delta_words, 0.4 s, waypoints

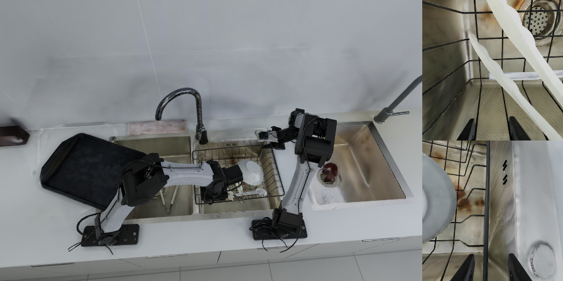R 253 926 581, -64 76 14, -9 -26 96, 36. L 22 947 325, 1 100 1, 99 -1 11, 36. Camera 942, 1 84 54, 100 -1 0

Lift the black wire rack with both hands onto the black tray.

R left 2 down 7 near 1 tipnear 1 cw 1 close 1 L close 36
